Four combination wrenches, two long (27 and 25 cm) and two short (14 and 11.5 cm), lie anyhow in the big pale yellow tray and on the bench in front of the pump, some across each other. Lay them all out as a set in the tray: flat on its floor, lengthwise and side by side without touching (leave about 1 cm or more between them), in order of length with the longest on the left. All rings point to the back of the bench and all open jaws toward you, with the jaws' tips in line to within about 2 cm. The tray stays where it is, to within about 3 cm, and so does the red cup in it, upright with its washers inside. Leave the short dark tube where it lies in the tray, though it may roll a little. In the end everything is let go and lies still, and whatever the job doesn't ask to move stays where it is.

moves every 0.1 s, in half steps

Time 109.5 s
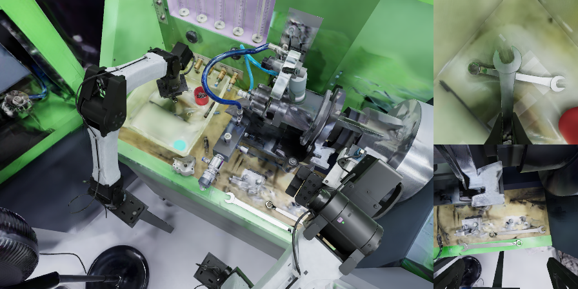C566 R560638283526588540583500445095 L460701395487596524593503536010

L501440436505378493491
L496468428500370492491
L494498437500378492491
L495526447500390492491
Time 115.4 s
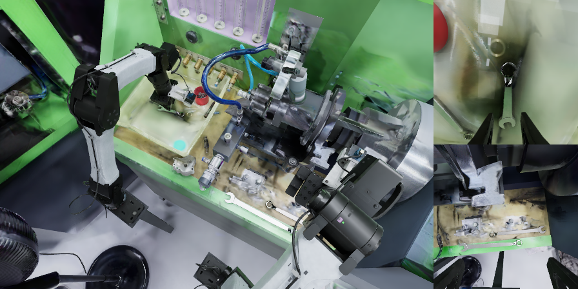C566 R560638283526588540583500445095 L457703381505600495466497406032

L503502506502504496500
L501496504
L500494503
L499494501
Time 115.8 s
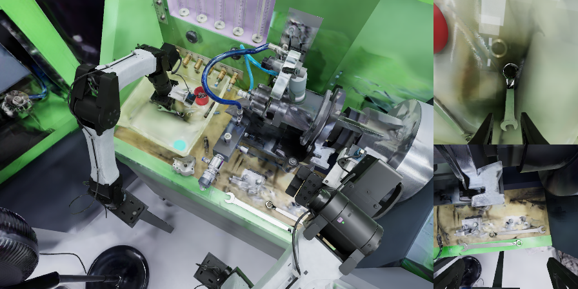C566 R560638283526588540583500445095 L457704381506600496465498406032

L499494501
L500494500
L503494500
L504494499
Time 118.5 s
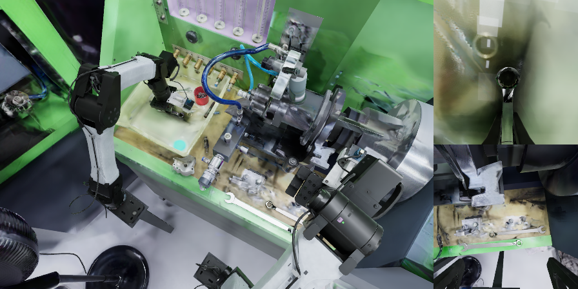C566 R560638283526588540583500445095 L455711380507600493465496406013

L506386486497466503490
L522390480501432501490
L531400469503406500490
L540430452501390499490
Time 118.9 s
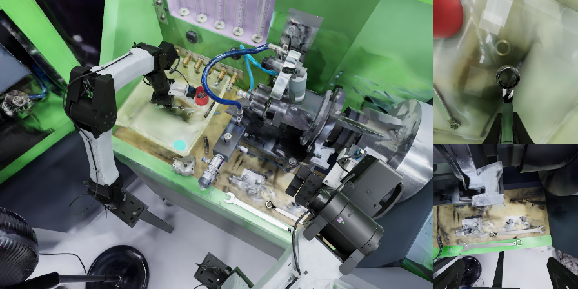C566 R560638283526588540583500445095 L457700379507600495488495401013

L542456445499380499490
L538478441497376497490
L540482449500372497490
L543482458504374496490
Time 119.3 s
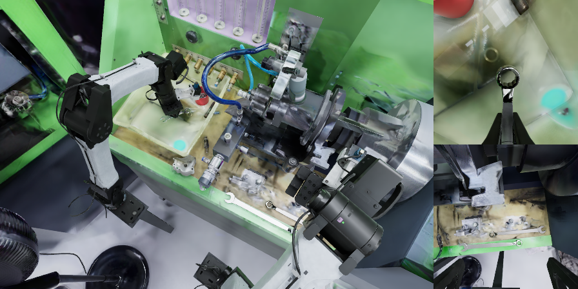C566 R560638283526588540583500445095 L464698367507600494548492412013

L547482465507376493490
L541500473510392493490
L535518479512406492490
L523532492512434495490
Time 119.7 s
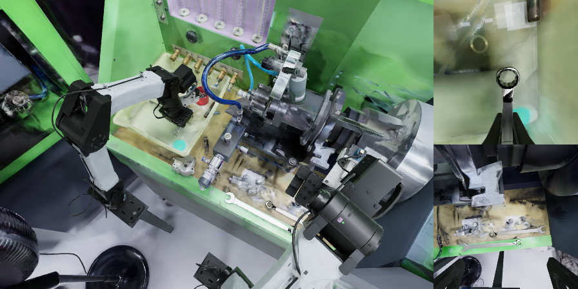C566 R560638283526588540583500445095 L470703358509600496582491444013

L517538503512460495490
L509522516513478496490
L506514516513488499490
L504506516511492500490
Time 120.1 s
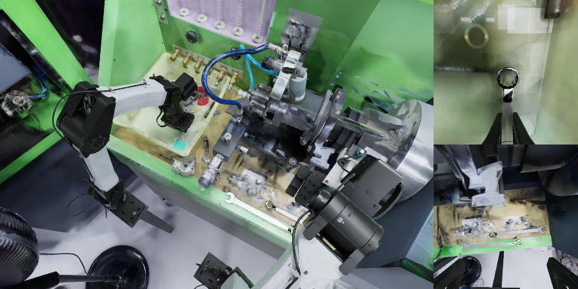C566 R560638283526588540583500445095 L471708357511599499588490454013

L501500513510496502490
L500498511507496502490
L501496510507498502490
L500496508507498502490
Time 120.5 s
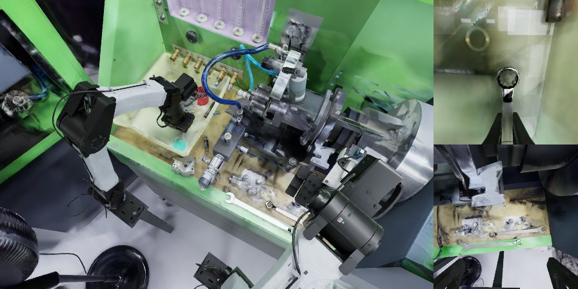C566 R560638283526588540583500445095 L471708358511599500588490454013

L500496508507498502490
L498496507506498503490
L500496506
L501496504
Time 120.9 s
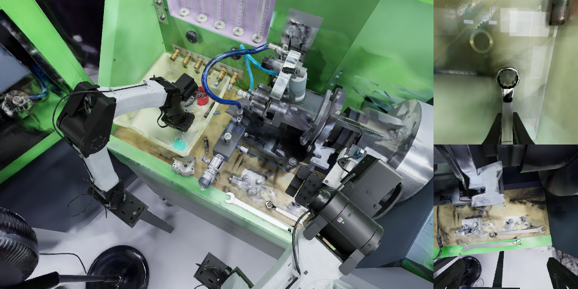C566 R560638283526588540583500445095 L471708358510600502589492455013

L501496504
L501496504
L503496503
L503496503
L503496503
L501496501
L501496501
L501496501
L503506503
L504516504503500497490
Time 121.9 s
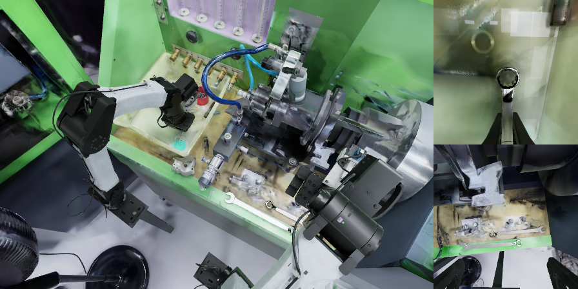C566 R560638283526588540583500445095 L471708359509600502589493455013

L503524500
L497532494
L493528490497500503516
L495522491497500503516
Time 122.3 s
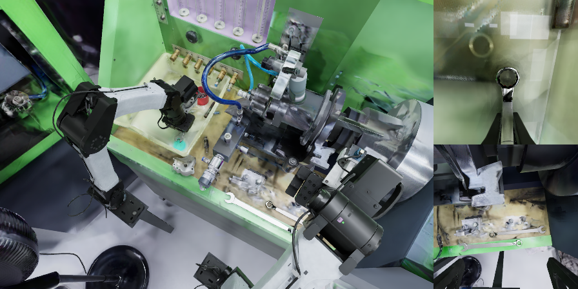C566 R560638283526588540583500445095 L471710359511599504589492455021

L496516493497500503514
L495516491
L493518490496500504500
L493518490496500504500
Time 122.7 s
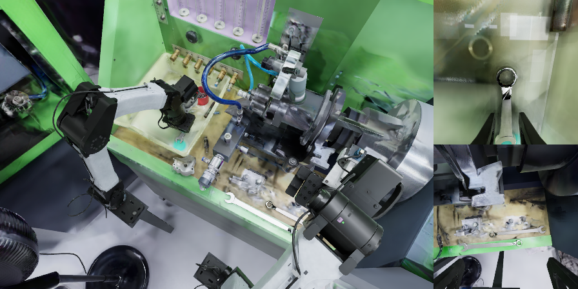C566 R560638283526588540583500445095 L472710359511599505589492455028

L489512485494500505500
L486502485491500505500
L488474487493502507500
L486452485493504507500
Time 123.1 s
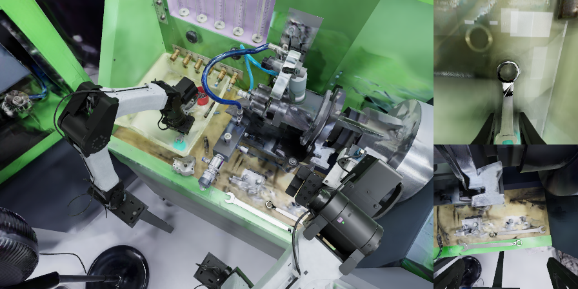C566 R560638283526588540583500445095 L470711357509600502589493455028

L488418505498516504500
L491392522503528500500
L485392563511552498500
L475404597519572496500
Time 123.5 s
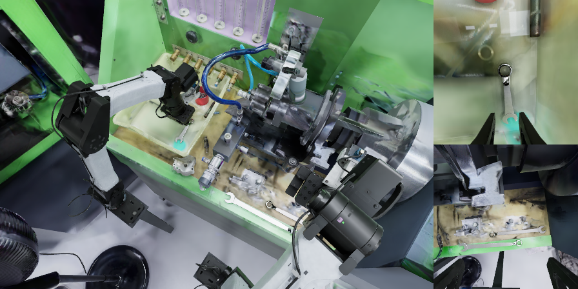C566 R560638283526588540583500445095 L471698364510599504582494443028

L463436619519588496500
L460468624516598499500
L463494625514604498505
L467498623514606495505
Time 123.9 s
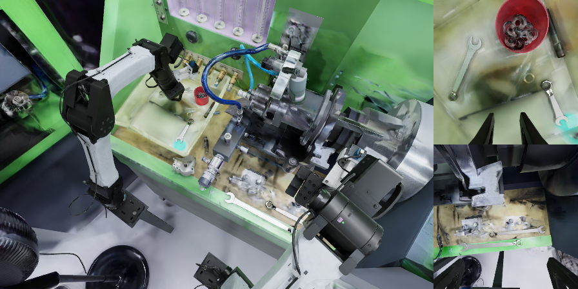C566 R560638283526588540583500445095 L465692384513599510558501418030

L476506618515598489500
L481514615517588487500
L491538576510562488500
L497554541505540490500
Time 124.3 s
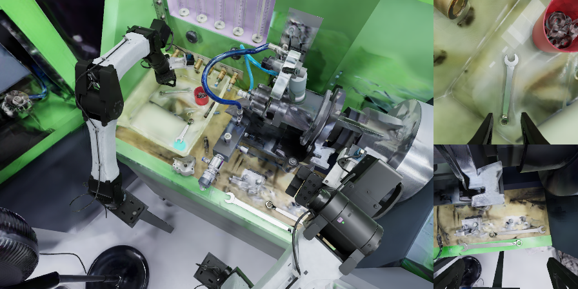C566 R560638283526588540583500445095 L458697404520597511522506403033

L505546512500524492500
L507532502499514493500
L509518497499510493500
L510510496499506493500
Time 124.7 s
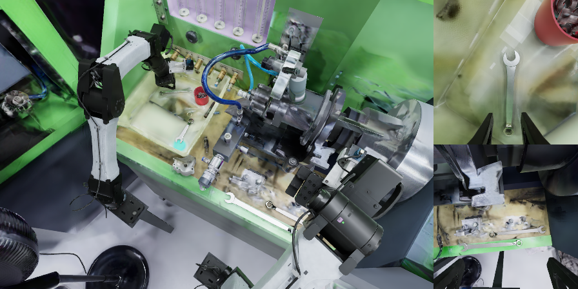C566 R560638283526588540583500445095 L458702405521597510516506401033

L507508496497504494500
L507506496496504493500
L507504496496504493500
L509504497496504493500
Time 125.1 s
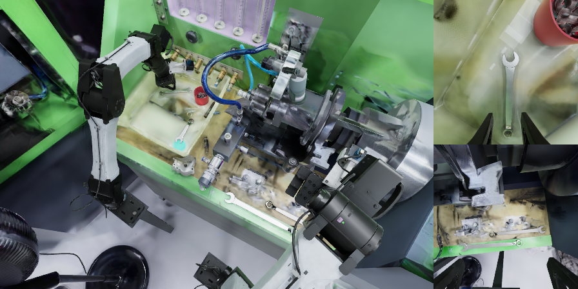C566 R560638283526588540583500445095 L458702405521597509515506401033

L509504497497504494500
L506502500
L504498502
L501496501
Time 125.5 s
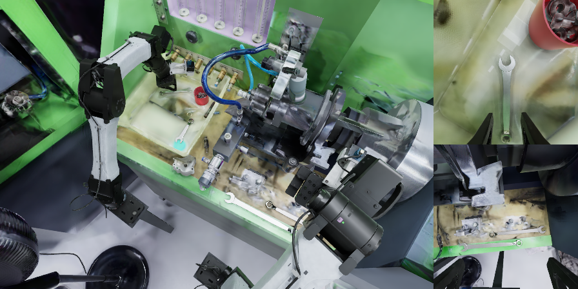C566 R560638283526588540583500445095 L459703404524597508514504401033

L500496503
L500496503
L500496503
L500496503
L500496503
L500496503
L500496503
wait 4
L497516506503500500500
L495532510
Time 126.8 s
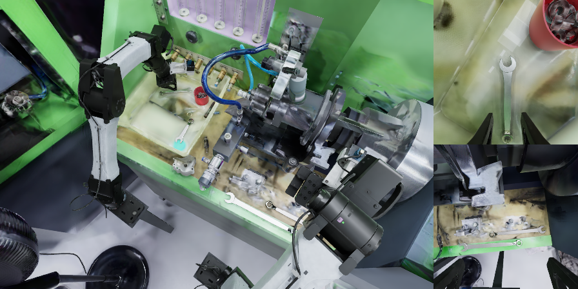C566 R560638283526588540583500445095 L460703405524597509513506401033

L491546505
L487560498
L486562491
L488556492
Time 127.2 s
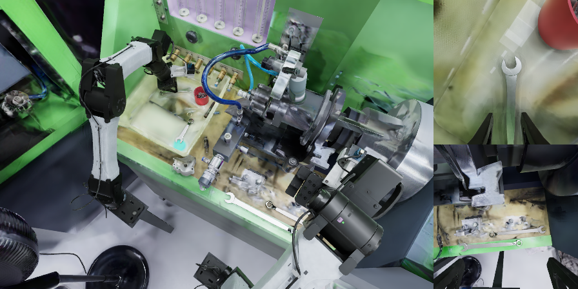C566 R560638283526588540583500445095 L459709406525596510513506401033

L490546493
L492540491496502501500
L490534490496502501468
L490528490494500503468
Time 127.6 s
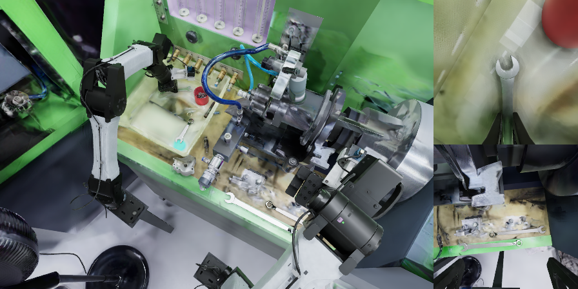C566 R560638283526588540583500445095 L460711406525596510513507401014

L490526490494500503487
L489524488494500503490
L489524488494500503490
L489524488494500503490
L489518485494500503490
L489512483493500504490
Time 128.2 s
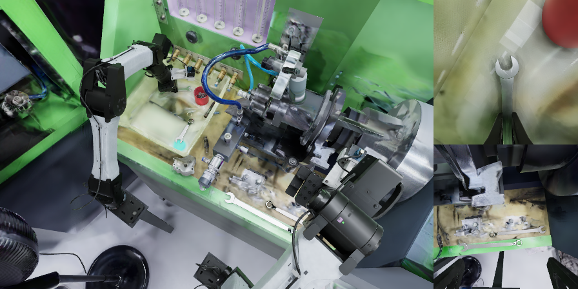C566 R560638283526588540583500445095 L460711406525596510513507401011

L488490478490500504490
L487468474488500505490
L487430468488510505490
L490392466491518505490
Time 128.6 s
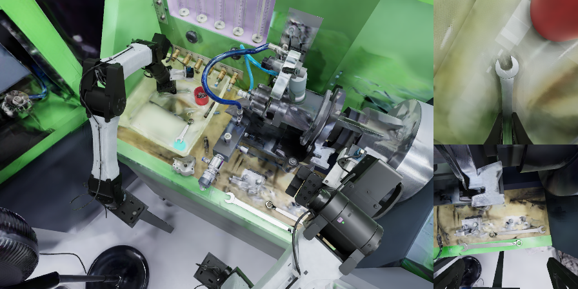C566 R560638283526588540583500445095 L458711403524597505512503401011

L503374459499548501490
L508372444501572499490
L511410424499594499490
L514442418499604496490
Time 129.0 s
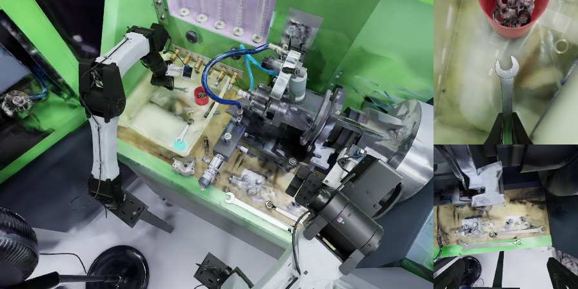C566 R560638283526588540583500445095 L457700398522597496480500402011

L515486428499590496490
L518518440499574496490
L514532454499546496490
L514532474500526494490
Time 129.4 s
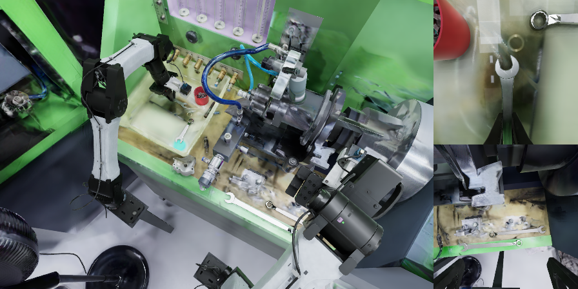C566 R560638283526588540583500445095 L458706390519597485449496414011

L512516489503512494490
L513504493502506496490
L513496493
L512490492
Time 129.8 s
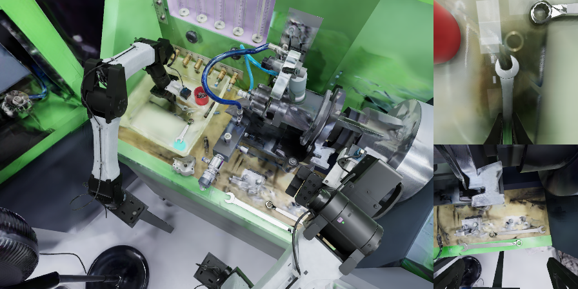C566 R560638283526588540583500445095 L458709390520597486447498415011

L512490489
L510490488
L510490488
L510490488
L510490488
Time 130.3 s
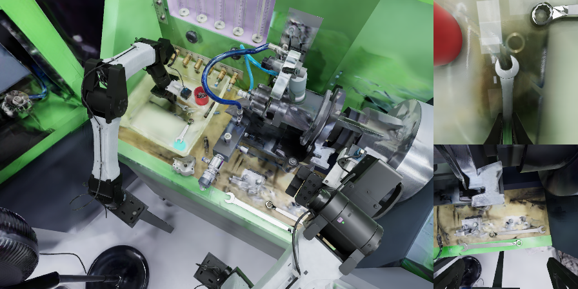C566 R560638283526588540583500445095 L459709390520597486446499416011

L506490489
L503490492
L499492496
L499492499
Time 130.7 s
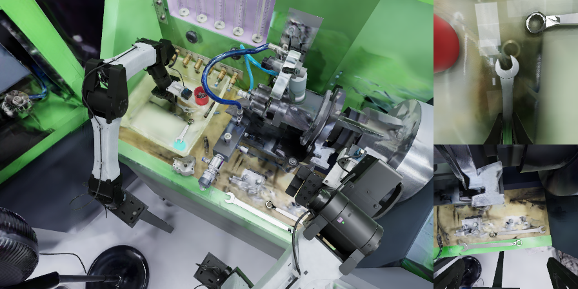C566 R560638283526588540583500445095 L459709388520597484446497416011

L499492501
L500492503
L500494503
L501494504
L501494504
L501494504
L501494504
L501494504
L501494504
L501504507504500499490
L503516509
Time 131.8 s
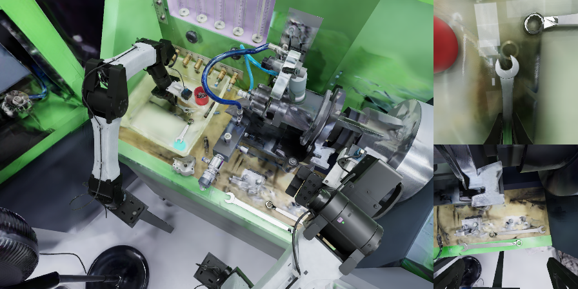C566 R560638283526588540583500445095 L459709388520597484446497416011

L501522507
L499528501
L497526497500500500516
L497520497500500500516
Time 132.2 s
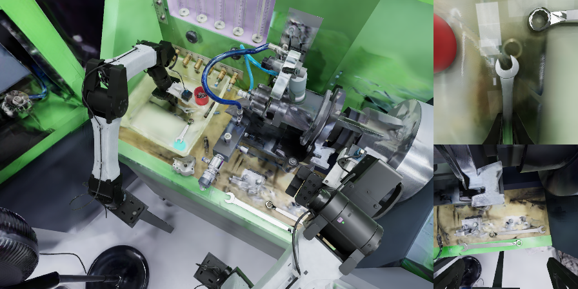C566 R560638283526588540583500445095 L459711388521597485446498416019

L500514500500500500513
L499514499
L500514497
L499514499
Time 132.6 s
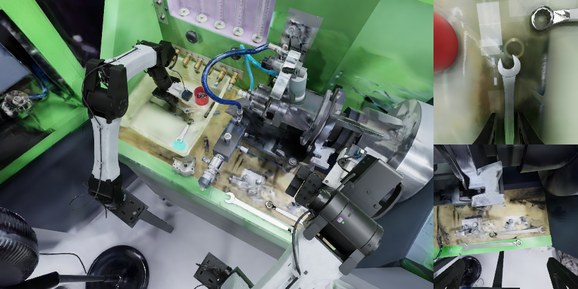C566 R560638283526588540583500445095 L459711389521597485446499416026

L496506493
L495496488494500503500
L498468489494498503500
L498440489494494503500
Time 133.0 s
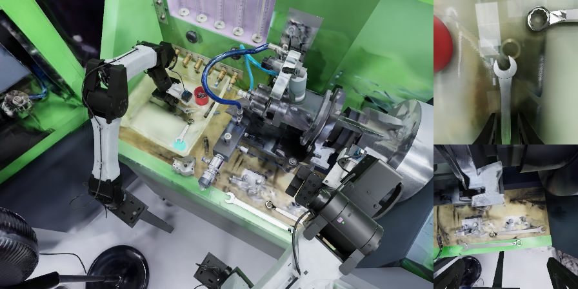C566 R560638283526588540583500445095 L459711388520597484446497416026

L500410500497472503500
L503390509501448501500
L502402511504414502500
L502424511504388502500
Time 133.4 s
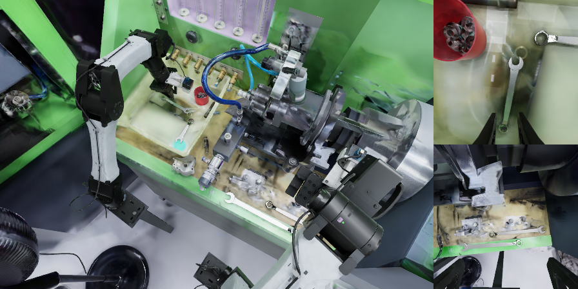C566 R560638283526588540583500445095 L460697389523597492468500405026

L500456508499372501500
L498482510497364503500
L497496514497362506500
L495496515500360506500
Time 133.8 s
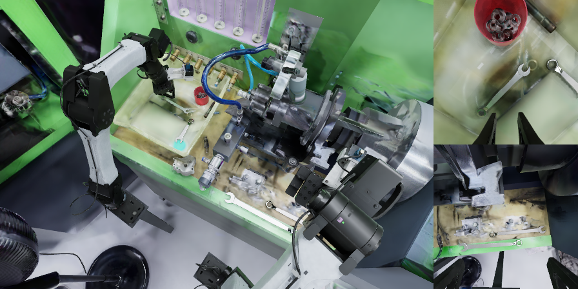C566 R560638283526588540583500445095 L460693387523597502528496404026

L494492520503358506500
L491488519505358506500
L491488519505358506505
L489490518504358507505
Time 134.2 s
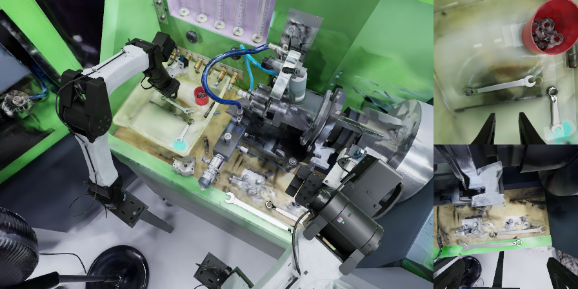C566 R560638283526588540583500445095 L461693386514598511580495440029

L487492515504356507500
L484490512504356507500
L483490513504356507500
L483490513504358507500
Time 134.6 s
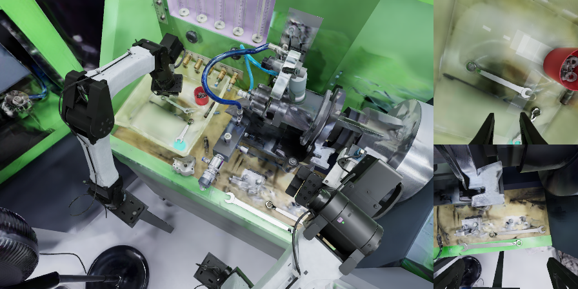C566 R560638283526588540583500445095 L461692386505599515600496492030

L485498514503358509500
L484512509498358510500
L487528509498366510500
L487538512500374508500
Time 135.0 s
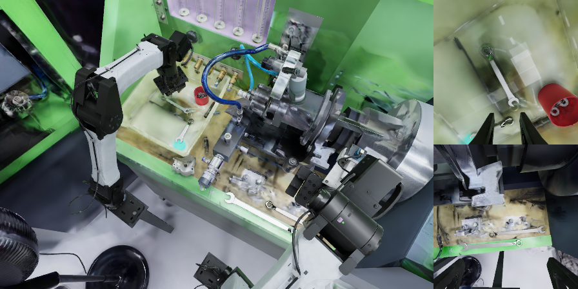C566 R560638283526588540583500445095 L462692388495599512580497560030

L485554511501404510500
L487568512503432509500
L486562508502462511500
L483556505501480513500
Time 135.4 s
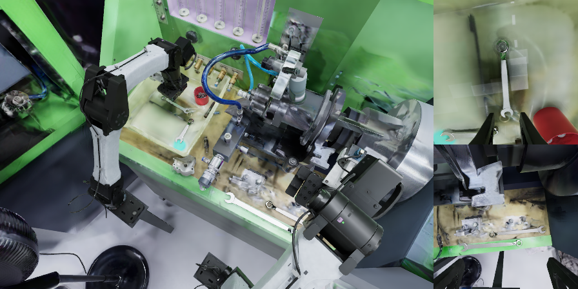C566 R560638283526588540583500445095 L462698388492599508557498582030

L484540506501490513500
L486530508502494511500
L487524509504496513500
L486522508501496513500
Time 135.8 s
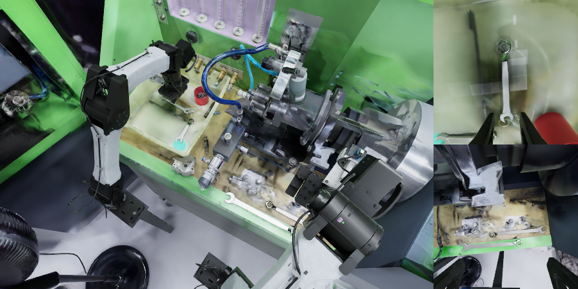C566 R560638283526588540583500445095 L462700388492599508556498583030

L484520506501496513500
L484520506501496513500
L487516507502498511500
L491510505503498509500
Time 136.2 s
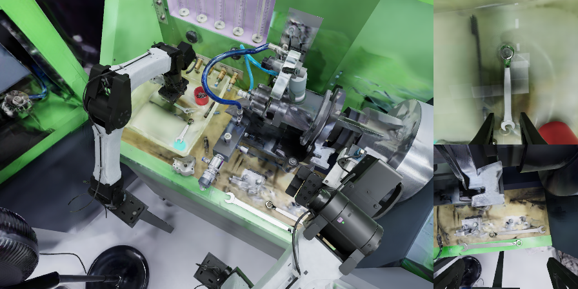C566 R560638283526588540583500445095 L460703389487599508555500584030

L496502504
hold
hold
hold
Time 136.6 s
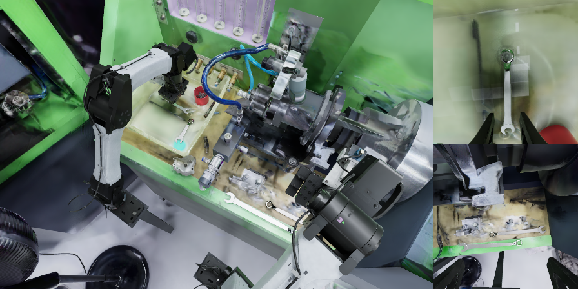C566 R560638283526588540583500445095 L460703389485599509554500584030

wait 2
L501516504
L502534511503500497500
L501546510
L498550507500500497500
L497544506
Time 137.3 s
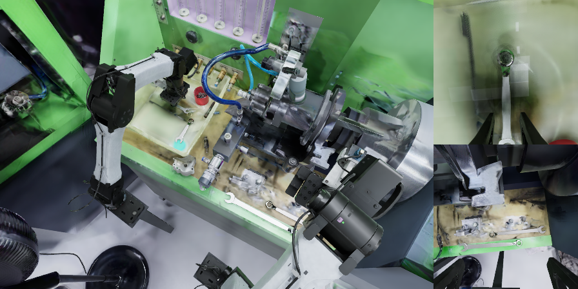C566 R560638283526588540583500445095 L460709390485599509554500584030

L500536506
L499530499499500499500
L497526497
L497524497497500500470
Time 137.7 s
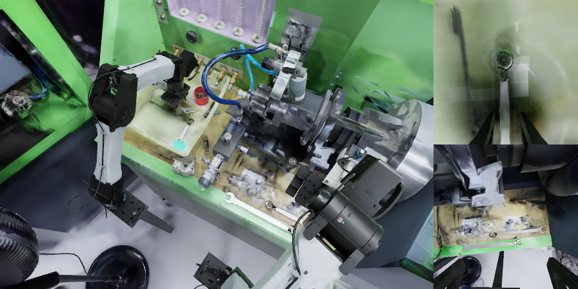C566 R560638283526588540583500445095 L460712390485599509554501584021

L497524497497500500470
L499520499499500499489
L499520501500500497490
L500520500499500499490
L500520500499500499490
L497512494497500500490
L496504493494500500490
L495474491494502500490
L493446490493504501490
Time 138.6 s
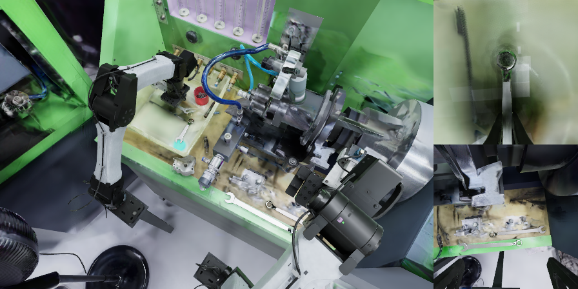C566 R560638283526588540583500445095 L460711389484598508554502584012

L499410487494526500490
L505382487500548497490
L510394469503584494490
L512406457506614492490
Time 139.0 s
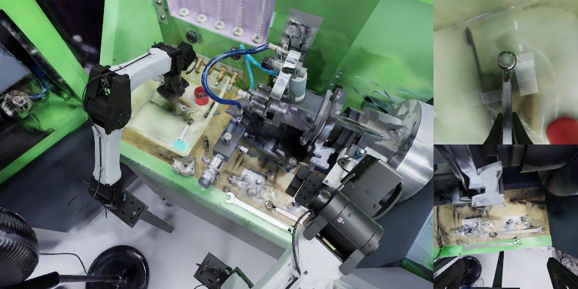C566 R560638283526588540583500445095 L460702389485599509567504574012

L515438440505632493490
L518468437503642494490
L521486440505642493490
L523490446506642492490
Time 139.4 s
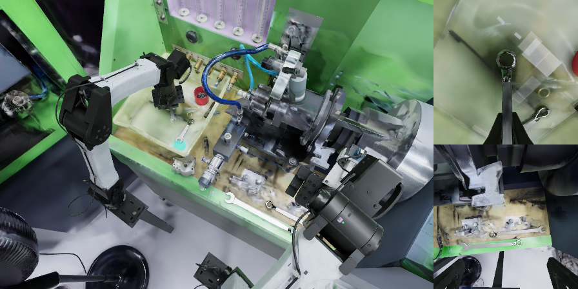C566 R560638283526588540583500445095 L459697376493599512598504521012

L526500454509630489490
L528512463512620486490
L525532477510584488490
L523542490510554488490
